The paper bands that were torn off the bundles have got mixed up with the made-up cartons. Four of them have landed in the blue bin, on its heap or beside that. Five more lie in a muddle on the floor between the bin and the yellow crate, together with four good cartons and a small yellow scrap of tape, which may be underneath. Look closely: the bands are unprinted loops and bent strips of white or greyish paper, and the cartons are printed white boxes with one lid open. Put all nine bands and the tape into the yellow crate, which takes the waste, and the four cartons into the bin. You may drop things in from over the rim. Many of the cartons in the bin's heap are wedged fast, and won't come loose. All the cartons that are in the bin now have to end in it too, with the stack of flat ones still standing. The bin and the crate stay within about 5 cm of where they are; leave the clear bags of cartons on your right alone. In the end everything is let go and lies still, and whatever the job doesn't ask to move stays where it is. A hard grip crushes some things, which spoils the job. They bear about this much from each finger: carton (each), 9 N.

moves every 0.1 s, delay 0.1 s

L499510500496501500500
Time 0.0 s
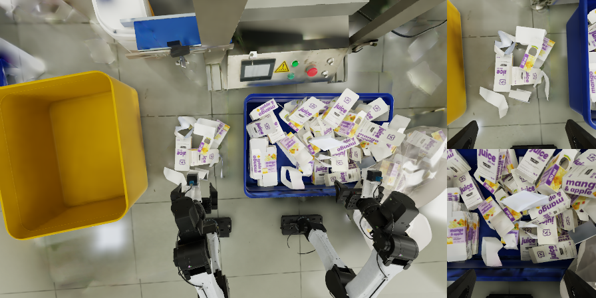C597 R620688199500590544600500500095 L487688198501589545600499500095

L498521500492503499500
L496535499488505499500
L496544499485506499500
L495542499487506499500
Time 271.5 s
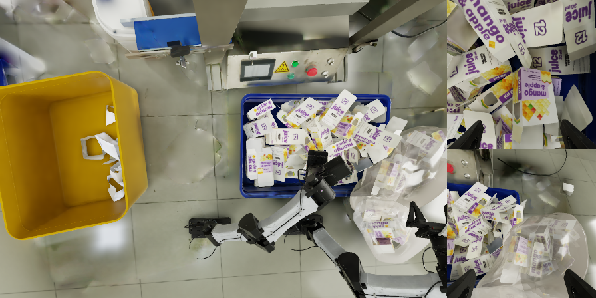C597 R670662187518564574598480494095 L604713210541590516500517401084

L460441478502500497500
L458453476500500500500
L470470481
L482485486
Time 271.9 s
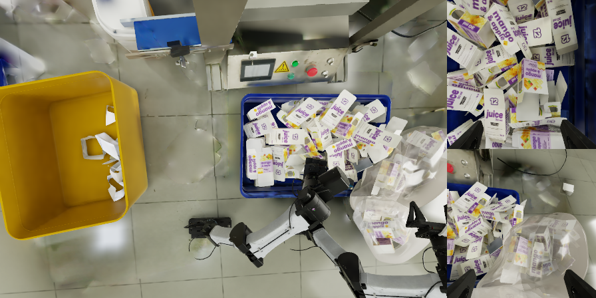C597 R670662187518564574598480494095 L593698206544588518502519402084

L490494491
L493494494
L495494495
L495493495
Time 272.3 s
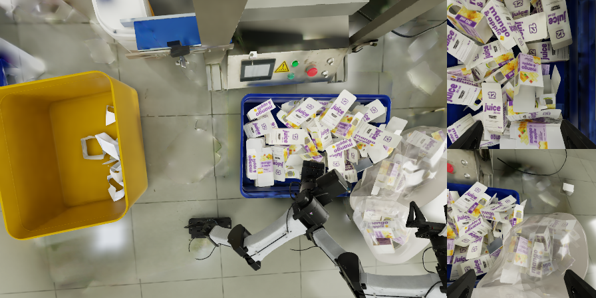C597 R670662187518564574598480494095 L592698205542589516501518402084

L496492496
L497492497
L498492498
L499493499
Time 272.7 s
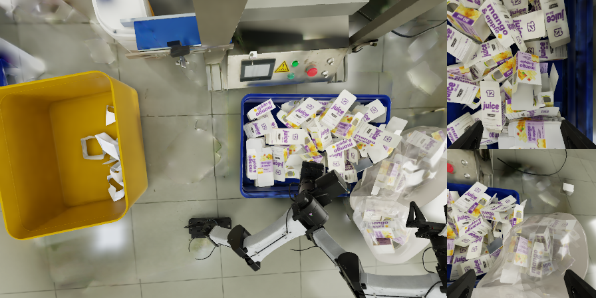C597 R670662187518564574598480494095 L591698204542589516501517402084

L500496500
L500497501
L501498501
hold
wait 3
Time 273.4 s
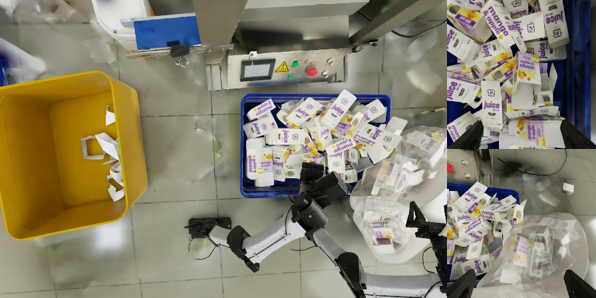C597 R670662187518564574598480494095 L591696204542589517501518402084

hold
hold
hold
hold
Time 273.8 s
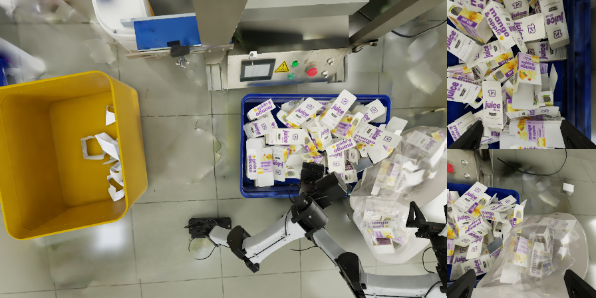C597 R670662187518564574598480494095 L591696204543589517501518402084

hold
hold
hold
hold
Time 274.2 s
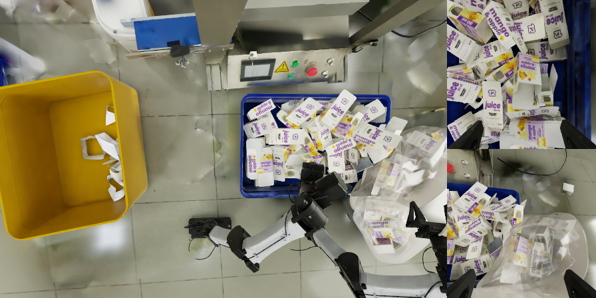C597 R670662187518564574598480494095 L591696204543589517501518402084

hold
hold
hold
hold
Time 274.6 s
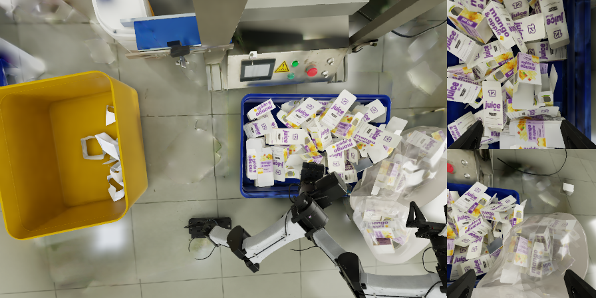C597 R670662187518564574598480494095 L591696204543589517501518402084

hold
hold
hold
hold
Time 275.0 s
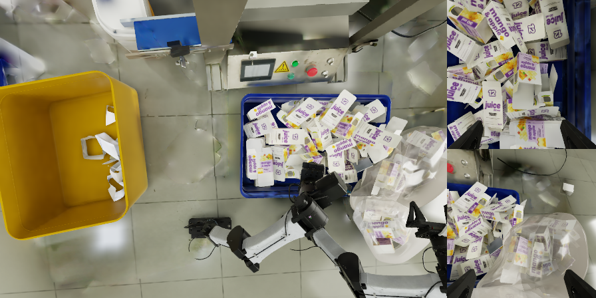C597 R670662187518564574598480494095 L591696204543589517501518402084

done
